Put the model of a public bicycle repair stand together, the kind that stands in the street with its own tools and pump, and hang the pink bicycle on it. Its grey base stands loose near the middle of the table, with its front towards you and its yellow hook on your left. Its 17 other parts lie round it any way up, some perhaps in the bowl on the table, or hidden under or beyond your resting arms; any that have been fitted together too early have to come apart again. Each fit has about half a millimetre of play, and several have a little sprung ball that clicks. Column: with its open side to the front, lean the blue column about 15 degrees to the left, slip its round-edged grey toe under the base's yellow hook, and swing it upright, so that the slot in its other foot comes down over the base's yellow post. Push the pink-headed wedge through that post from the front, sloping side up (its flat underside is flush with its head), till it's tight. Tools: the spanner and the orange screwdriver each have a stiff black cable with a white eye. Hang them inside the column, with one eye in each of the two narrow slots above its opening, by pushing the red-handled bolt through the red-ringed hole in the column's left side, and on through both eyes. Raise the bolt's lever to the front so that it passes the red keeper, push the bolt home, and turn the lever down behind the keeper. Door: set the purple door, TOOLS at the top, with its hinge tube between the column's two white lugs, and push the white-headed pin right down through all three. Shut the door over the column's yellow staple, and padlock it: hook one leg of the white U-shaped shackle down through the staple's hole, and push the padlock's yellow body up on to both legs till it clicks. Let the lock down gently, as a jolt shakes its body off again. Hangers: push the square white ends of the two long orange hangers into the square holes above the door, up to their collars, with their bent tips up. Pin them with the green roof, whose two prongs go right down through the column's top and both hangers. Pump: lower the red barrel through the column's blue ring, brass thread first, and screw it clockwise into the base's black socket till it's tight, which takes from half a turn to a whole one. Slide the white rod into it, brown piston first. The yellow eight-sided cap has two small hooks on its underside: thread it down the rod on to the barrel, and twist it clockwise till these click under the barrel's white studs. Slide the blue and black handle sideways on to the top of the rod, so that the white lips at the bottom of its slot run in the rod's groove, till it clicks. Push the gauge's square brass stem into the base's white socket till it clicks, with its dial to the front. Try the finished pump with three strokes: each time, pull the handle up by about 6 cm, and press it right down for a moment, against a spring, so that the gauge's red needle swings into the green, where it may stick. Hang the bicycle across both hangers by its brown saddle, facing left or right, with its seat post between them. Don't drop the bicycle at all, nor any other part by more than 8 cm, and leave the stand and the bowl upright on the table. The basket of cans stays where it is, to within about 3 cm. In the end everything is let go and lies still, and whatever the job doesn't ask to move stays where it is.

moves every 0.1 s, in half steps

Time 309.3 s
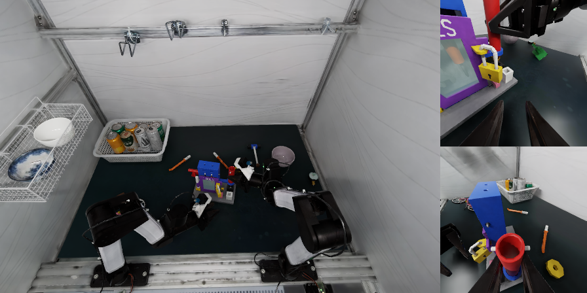C550 R508686371414528544545500589025 L495705341579527555559489420033

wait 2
R498502500502500502490
R498500502505500503490
R498510502
R498514502504498501490
R498518500
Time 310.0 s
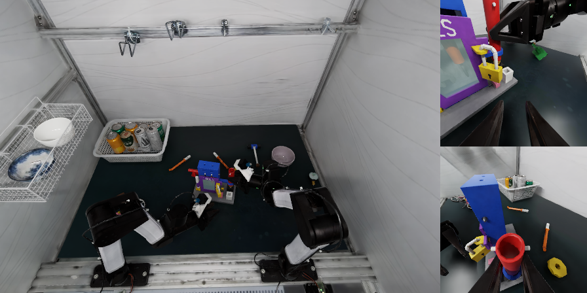C550 R508690371415529543545501589025 L495705341579527555559489420033

R498516500502498502490
R498510498
R500508498
hold
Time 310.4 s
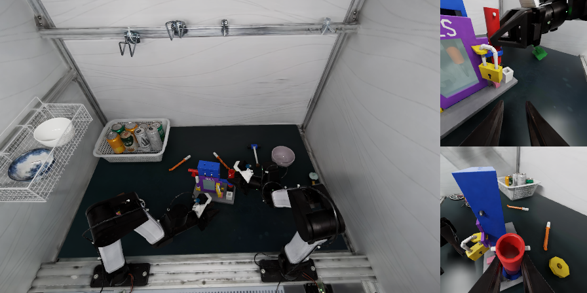C550 R508692371414528543545500589025 L495705341579527555559489420033

hold
hold
hold
hold
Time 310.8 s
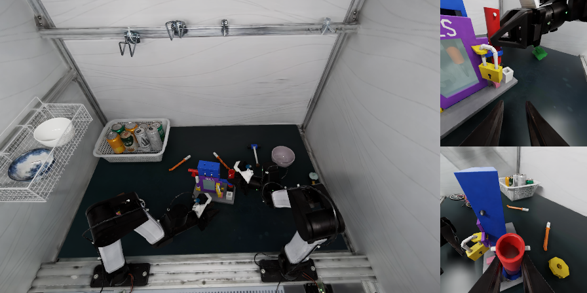C550 R508692371414528543545499589025 L495705341579527555559489420033

R500502498498500500517
R500502498498500500517
R500502498498500500515
hold
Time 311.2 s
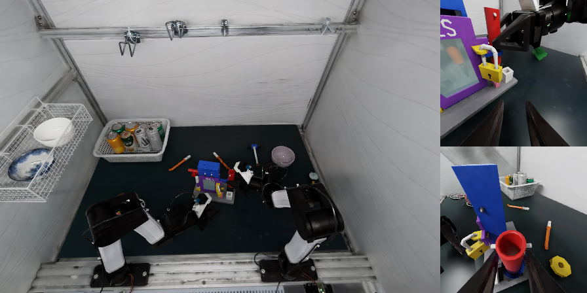C550 R508693370414528543545500589041 L495705341579527555559489420033

R498494502
R498494502
R507496495498498500500
R516498488498496498500
R532490483
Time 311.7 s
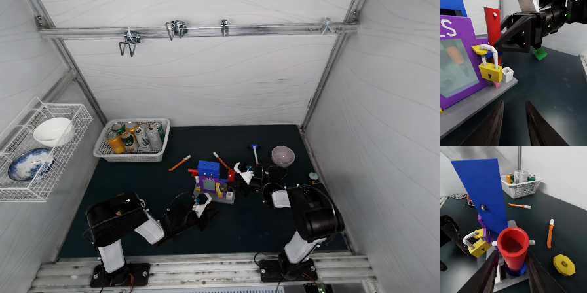C550 R508694370414529541544503590041 L495705341579527555559489420033

R546478484504500499500
R544472486508502501500
R535474489510502501500
R519484491508500499500
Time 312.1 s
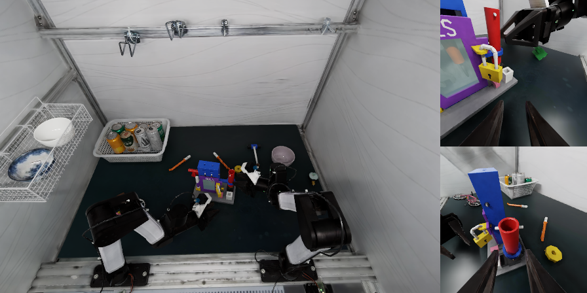C550 R514691368415529543546502589041 L495705341579527555559489420033

R511488494506498499500
R506490497506498499500
R506490497506500499500
R506488499506500499500
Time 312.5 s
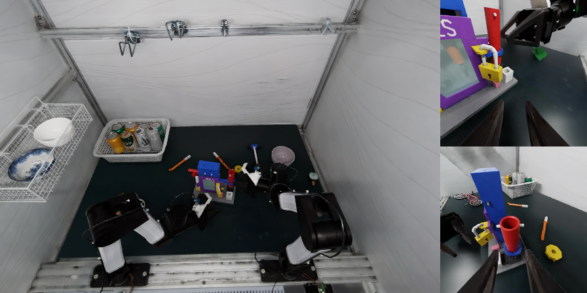C550 R515691367414529543545502589041 L495705341579527555559489420033

R506488499506500499500
R504490501506500499500
R502494502
hold
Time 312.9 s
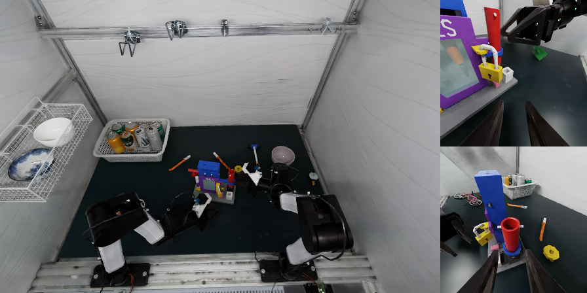C550 R515690367415528543545500589041 L495705341579527555559489420033

hold
R504512487483502496500
R509528475467504492500
R516518468458508488500
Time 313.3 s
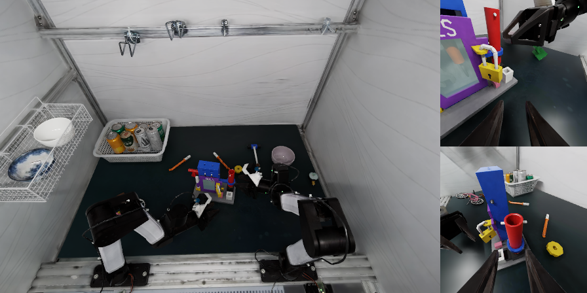C550 R516692364415533541545506589041 L495705341579527555559489420033

R522502467455512484500
R528474470457518478500
R530458470456520472500
R534456469449526467500
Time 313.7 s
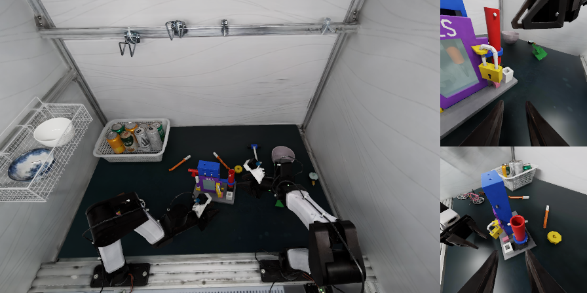C550 R519683361421546541552515584041 L495705341579527555559489420033

R540460466442530462500
R540466464435536454500
R535466463433540451500
R526472466430544447500
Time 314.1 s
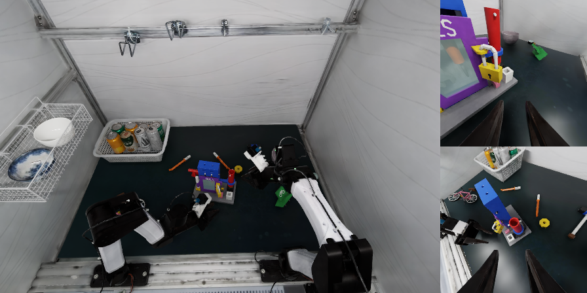C550 R523670359437567540567520572041 L495705341579527555559489420033

R523482475430548443500
R516506484428550443500
R513516488431550441500
R505526495438552444500
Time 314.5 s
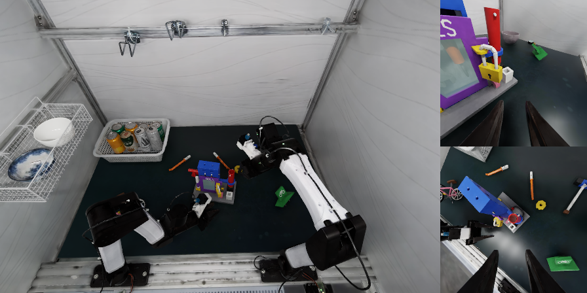C550 R521665360462589526583520552041 L495705341579527555559489420033

R498528502444550447500
R491540511453548450500
R484546518459548453500
R481554521466542458500
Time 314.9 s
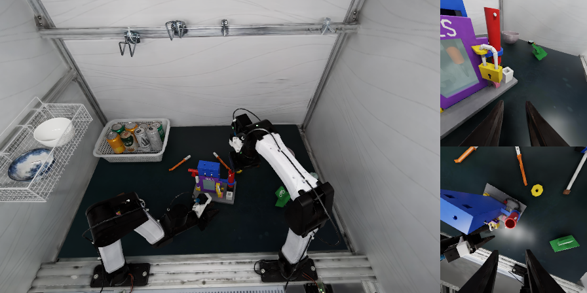C550 R516668363482598512593513534041 L495705341579527555559489420033

R479556523473540463500
R487552520480532468500
R490546517484526472500
R495532511489520479500
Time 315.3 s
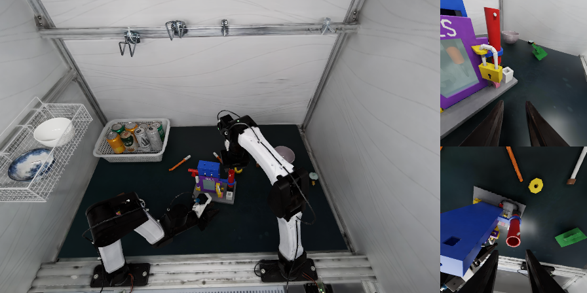C550 R511676368495600501598505517041 L495705341579527555559489420033

R497524508494514483500
R502516502496508486500
R504512499496504486500
R504512499496502488500
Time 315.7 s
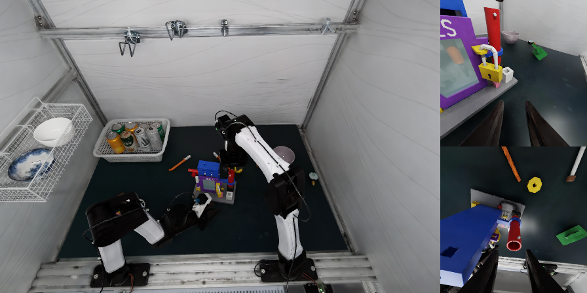C550 R510677369497600500599503513041 L495705341579527555559489420033

R504512499496502488500
R504514499496502488500
R504514499498502488500
R502514498499500490500
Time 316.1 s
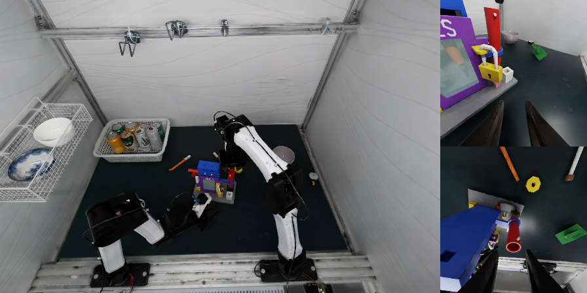C550 R510678369500600499599500513041 L495705341579527555559489420033

R502508498499500494500
R504504499
R504502499
hold
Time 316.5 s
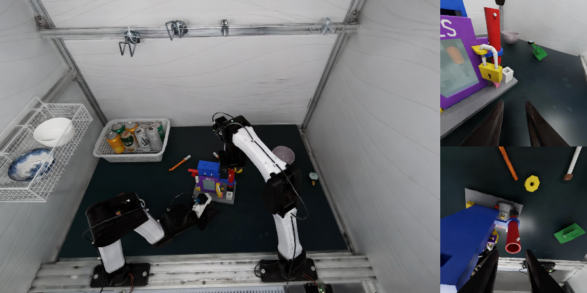C550 R511678368502600499599498513041 L495705341579527555559489420033

hold
hold
R502502500498506500500
R502502498498512500500
R500502500500512500500
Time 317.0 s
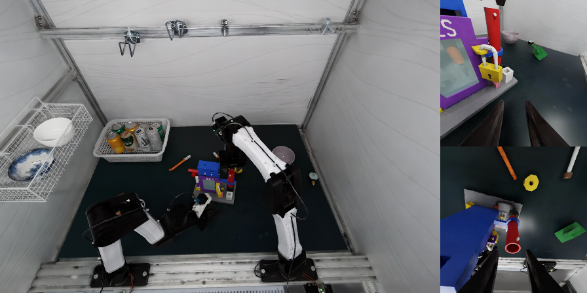C550 R511679368502600499599498510041 L495705341579527555559489420033

R498500500500512500500
R499502504502508502500
R497506506
R497512506
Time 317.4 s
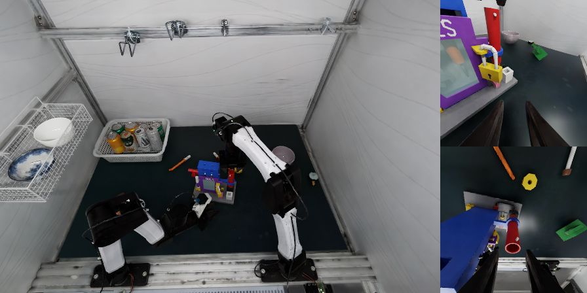C550 R511679368502600499600498506041 L495705341579527555559489420033

R497520505
R500524502
R500522500502500500500
R500512500
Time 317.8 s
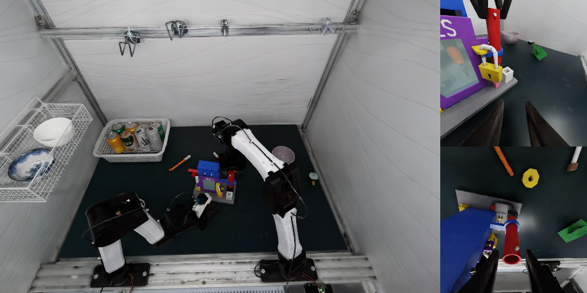C550 R511684368504600496600496506041 L495705341579527555559489420033

R498502502505500503500
R498496502
R498490502505500503500
R498490502505500503495
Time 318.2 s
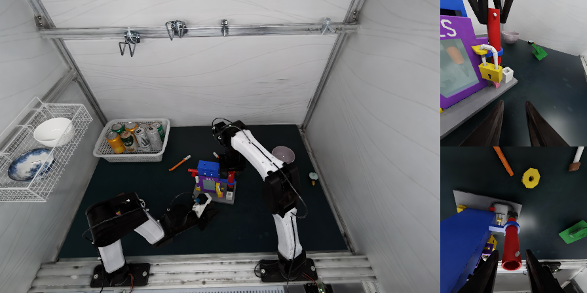C550 R511685368504600496600496506040 L495705341579527555559489420033

R498488500505500503495
R498488502505500503495
R498488500505500503495
R498488500505500503495
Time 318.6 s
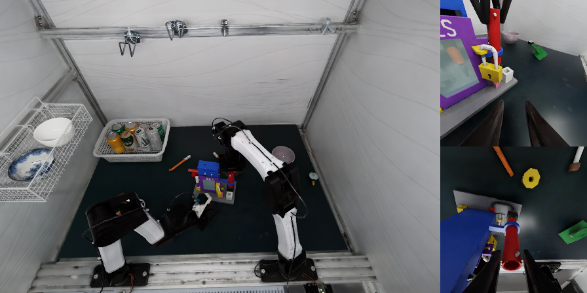C550 R511685368504600497600496506033 L495705341579527555559489420033

R498488500505500503495
R500490500505500503495
R500492498502500502495
R500496498500500502495
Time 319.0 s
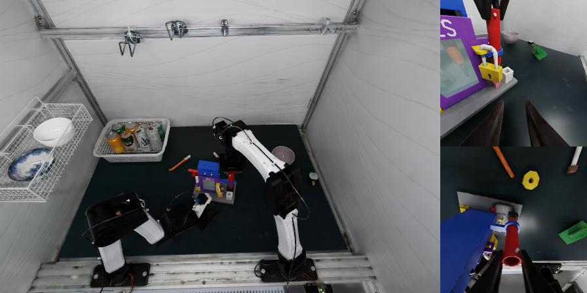C550 R511684368503600499600497506026 L495705341579527555559489420033

R500500500500500500495
R500502500500500500495
R500500500500500500495
R500500500500500500507
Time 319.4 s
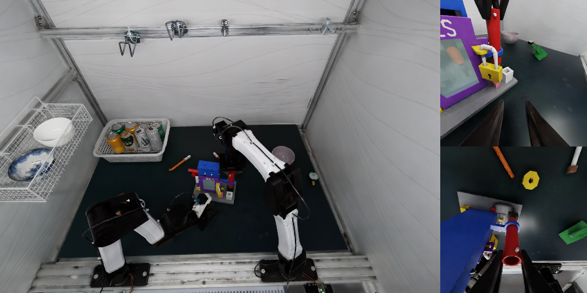C550 R511684368503600499600498506026 L495705341579527555559489420033

hold
hold
hold
R500502500498522500500
R498504500498546502500
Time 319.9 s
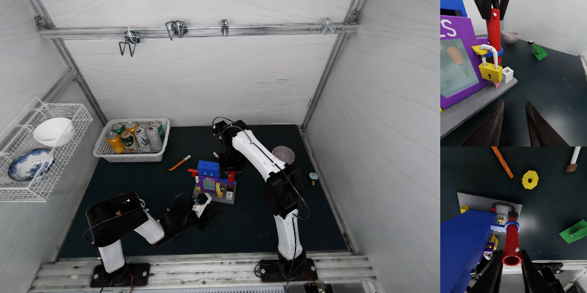C550 R511684368503600499600498501026 L495705341579527555559489420033

R498504500498570502500
R498504500498586502500
R498504498498596502500
R498504498498602502500
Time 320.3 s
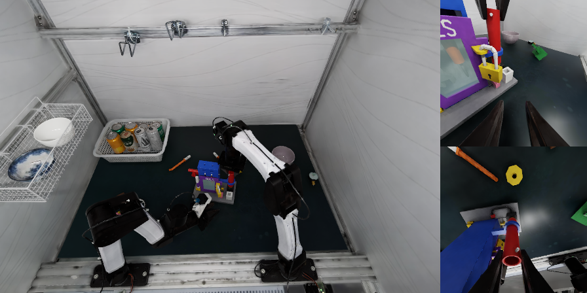C550 R511684368502600498593498463026 L495705341579527555559489420033

R498504498498606502500
R498504500498608502500
R500504500498608500500
R500504500498608500500
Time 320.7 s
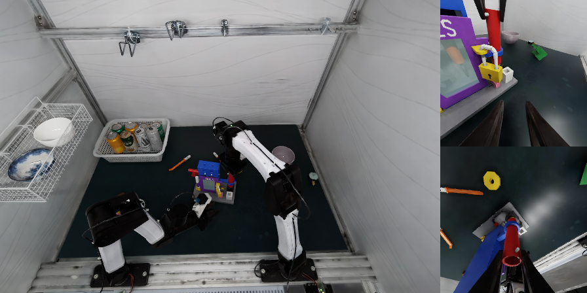C550 R510684368500600497563498422026 L495705341579527555559489420033

R500504500498598500500
R500504500498588500500
R500504500500566500500
R500504500500548500500
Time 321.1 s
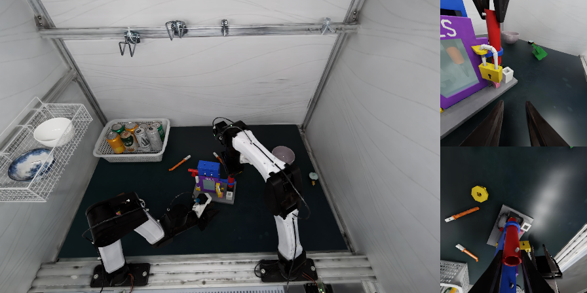C550 R510684368499600497530498405026 L495705341579527555559489420033

R500504500500530500500
R500504500500516498500
R500504500500508498500
hold
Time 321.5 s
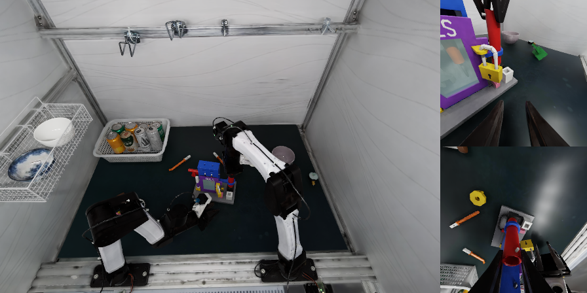C550 R510684368498600498518498402026 L495705341579527555559489420033

hold
R502502500
R502500500500498500500
R502500500500498500514
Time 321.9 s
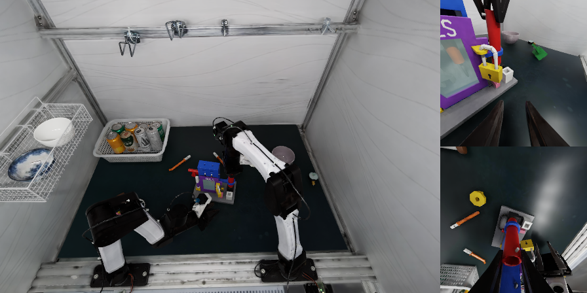C550 R510684368498600498517498402026 L495705341579527555559489420033

R502500500500498500513
R502500500500498500508
hold
R504498497
R504498497
R505494493498498498500
R507490491495498497500
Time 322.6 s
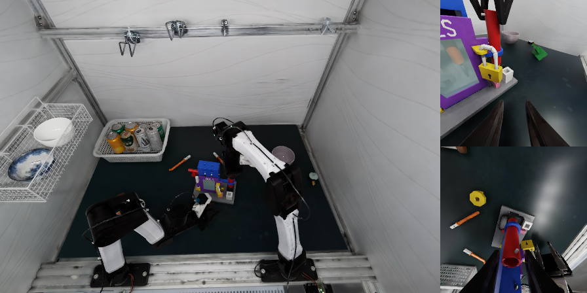C550 R510685368498600498518498402038 L495705341579527555559489420033

R507482493498498498500
R504474497
R500474502
R499478504502498502500
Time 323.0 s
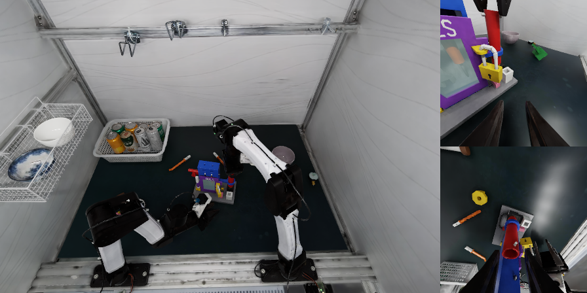C550 R510681368498600499518499402038 L495705341579527555559489420033

R500490502
hold
hold
hold
hold
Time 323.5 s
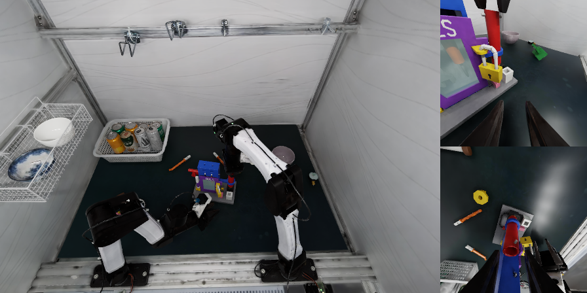C550 R510681368498600499519499402038 L495705341579527555559489420033

hold
hold
R500504500
R500506500
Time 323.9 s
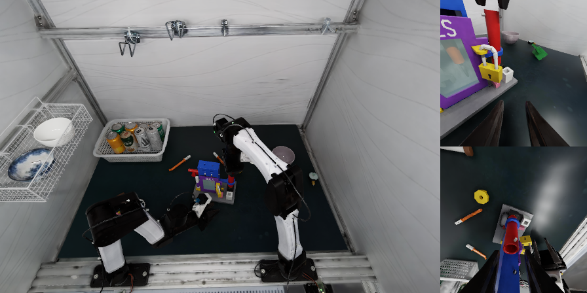C550 R510680368497600499519499402038 L495705341579527555559489420033

R500506500
R500506500
R500506500
R500506500498468498500
R502506498497436496500
R500504500497404496500
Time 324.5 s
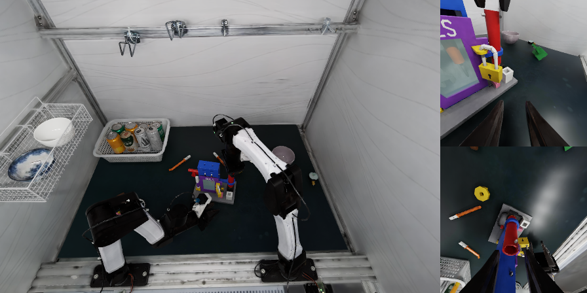C550 R510680367499600497535498406038 L495705341579527555559489420033

R500498502500382498500
R499496504502368498500
R500498502502358498500
R500500502502352498500
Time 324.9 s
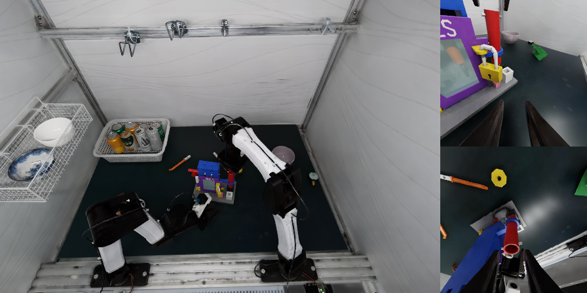C550 R510680367501600497583498444038 L495705341579527555559489420033

R501502504502350498500
R501502504502348500500
R501500504502348500500
R499500504504350499500
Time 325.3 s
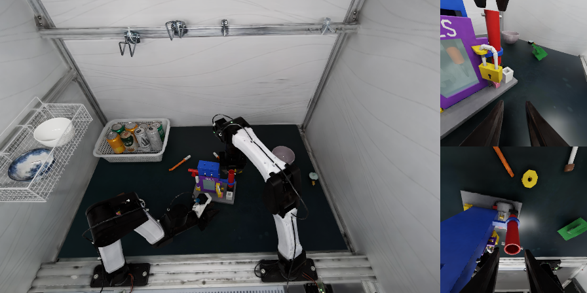C550 R511680368502600498599498513038 L495705341579527555559489420033

R499500504504352499500
R499500504504366499500
R499500506502380500500
R497500506502408502500
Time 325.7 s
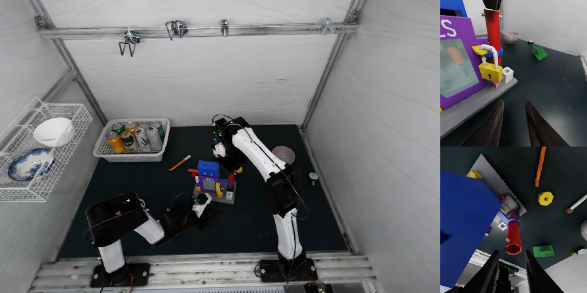C550 R511680368503600499572498569038 L495705341579527555559489420033

R497500508504432501500
R495502509505460503500
R493504509505478503500
R495510507505488503500
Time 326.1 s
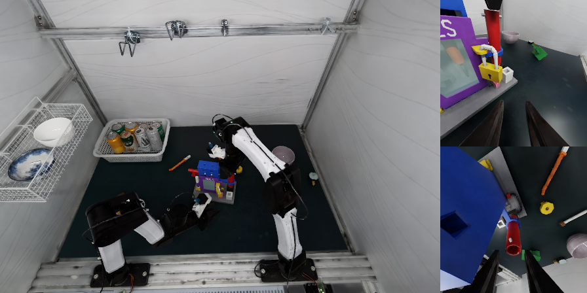C550 R511680369503600500556498583038 L495705341579527555559489420033

R497514505502494502500
R498514502
R496508503
R496506503
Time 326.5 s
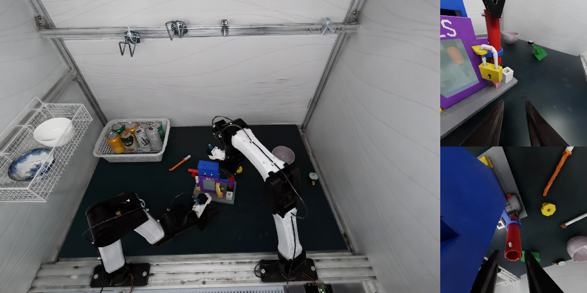C550 R511683368504600499554499584038 L495705341579527555559489420033

R496502503
R496498503505500503495
R496496503505500503495
R498496502503500504495
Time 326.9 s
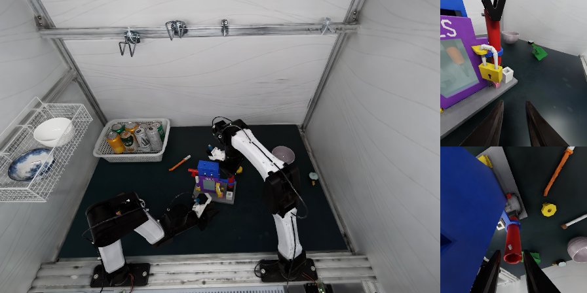C550 R511684369504600499554498584034 L495705341579527555559489420033

R498494502503500504495
R498492502502500502495
R498494500502500502495
R500494500502500502495
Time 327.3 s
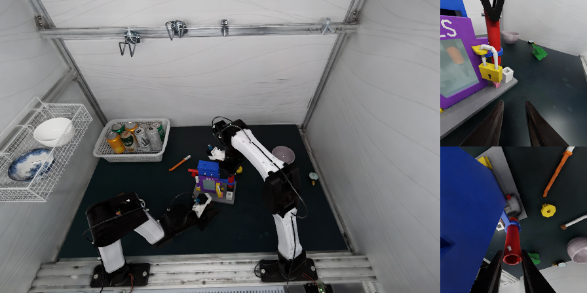C550 R511684369503600500554498584027 L495705341579527555559489420033

R500494500502500502495
R500494498502500500495
R500494500502500500495
R500494500502500500495
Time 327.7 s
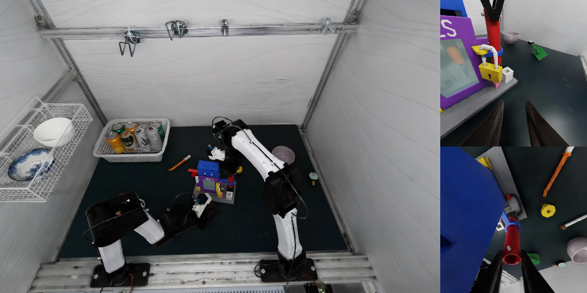C550 R511684369503600500554498584026 L495705341579527555559489420033

R502494500502500502507
R500494500
R500494500
R500494500
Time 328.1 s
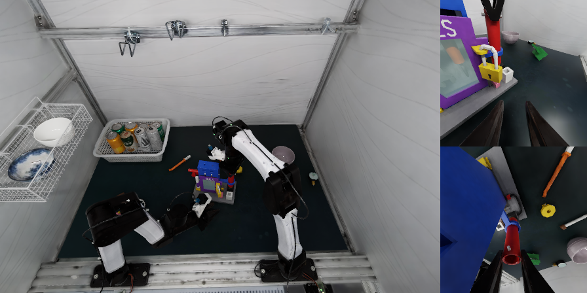C550 R511684369503600501554498584026 L495705341579527555559489420033

R500494500
R500494500
R500496500
R500494500
R500496500
R500498500500506500500
R500500500500512500500
R500500502500534500500
